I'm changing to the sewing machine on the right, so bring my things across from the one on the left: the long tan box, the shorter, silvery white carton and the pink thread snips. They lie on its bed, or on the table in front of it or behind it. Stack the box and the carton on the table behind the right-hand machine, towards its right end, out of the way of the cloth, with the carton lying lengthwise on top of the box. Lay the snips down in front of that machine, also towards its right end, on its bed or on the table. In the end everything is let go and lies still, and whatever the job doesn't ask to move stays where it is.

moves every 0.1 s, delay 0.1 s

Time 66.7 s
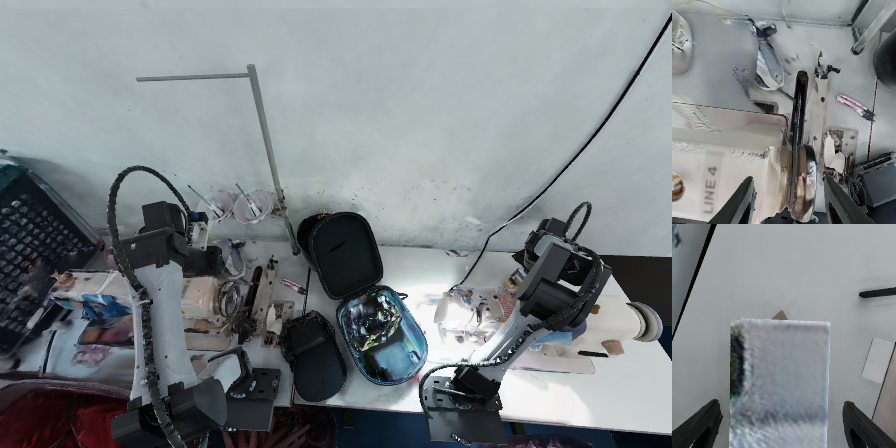C549 R660694360546588511526498403083 L420644339495589545600501509049

R494449499501498498500 L502498501
R486444502501495497500 L502498501
R477445503501492497500 L502498501
R460456503498488499500 L502498501
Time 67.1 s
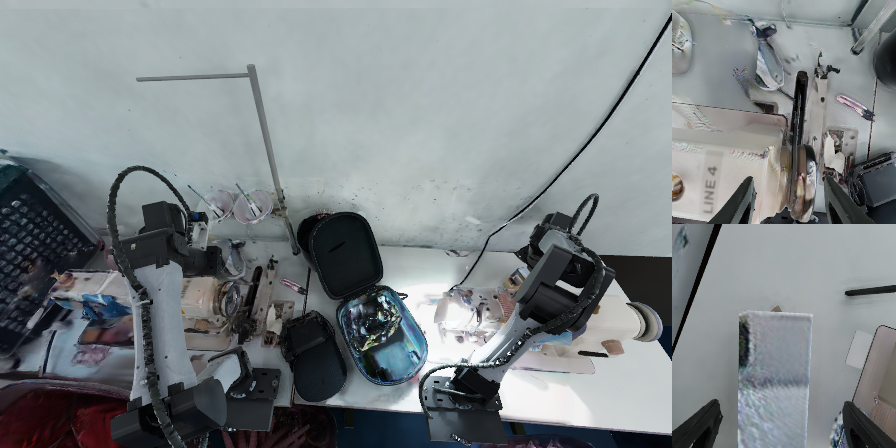C549 R657684360546588512529498404083 L421644339495589545600501509049

R450464502496486500500 L501498501
R435471501495483501495 L501498500
R424477498493480501495 L501498500
R417481495492479501490 L501498500
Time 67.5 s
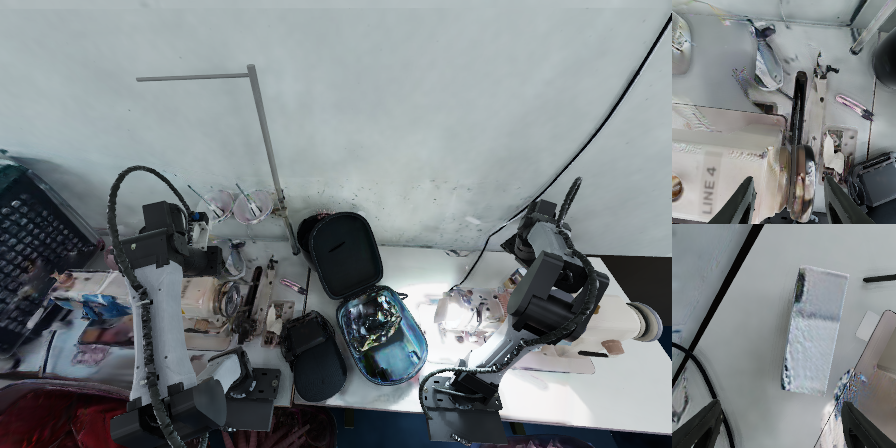C549 R638677362542589516547494412079 L421644339496589545600501508049

R416482494492478501490 L501498501
R417484492493478501490
R418485491493479501490
R419487489494479501491
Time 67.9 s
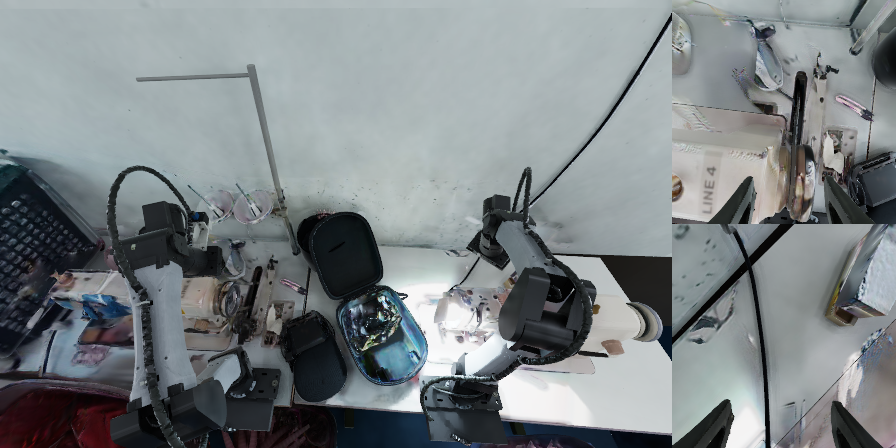C549 R609674363535591521570489430063 L421644339496589545600501508049

R420487489494480501495
R421489486495481501500
R422488486496481501500
R423486486497481501500
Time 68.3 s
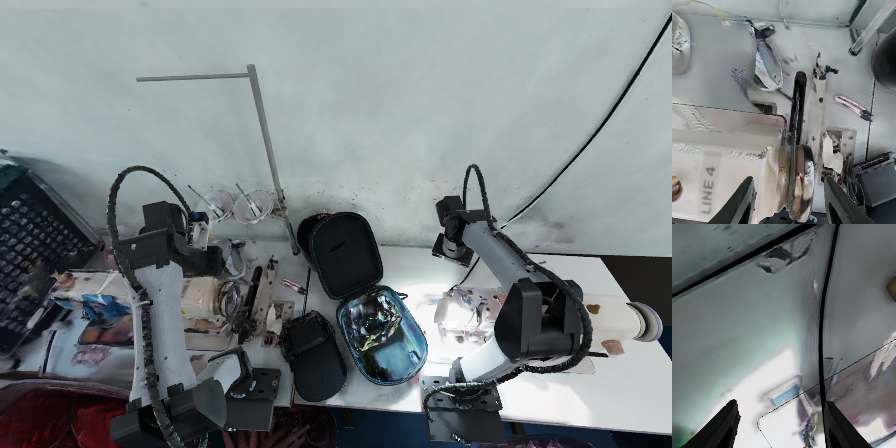C549 R583673361528593522586486450059 L421643339496589545600500508049

R423484487499482501500
R423484488500482502500
R423488487499482502500
R423492485498482502500
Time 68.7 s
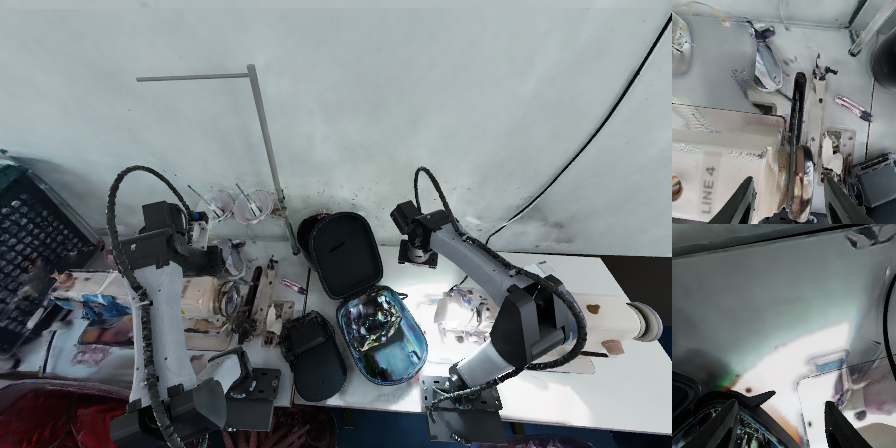C549 R556671358520594528596486476059 L421643339496589546600500509049

R422493484498482502500
R421493482498481503500
R421493482498481504500
R422494481498481504500
